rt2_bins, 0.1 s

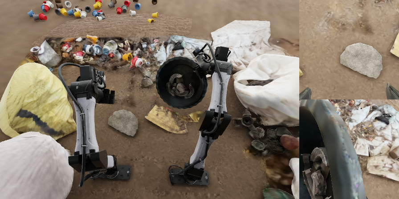R 521 -223 302, 66 39 -64, 63 -75 20, 20. L 280 253 306, 47 0 -88, 1 -100 1, 92. Camera -164 -3 964, 56 3 -82, 7 -100 0

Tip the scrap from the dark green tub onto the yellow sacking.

0 128 128 128 128 128 128 255 128 128 128 128 128 128 0
